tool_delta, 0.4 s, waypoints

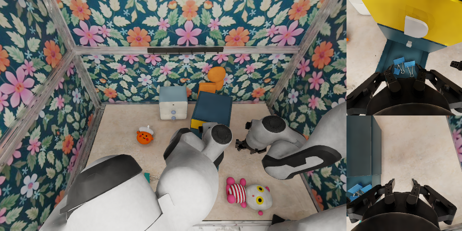R 359 791 439, 7 97 23, 96 0 -29, 51. L 155 775 436, 1 93 36, 100 -3 5, 62. Camera 889, -1 76 65, 100 1 0

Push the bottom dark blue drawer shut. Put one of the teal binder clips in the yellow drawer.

R453432469500500500499 L469389492498485561499
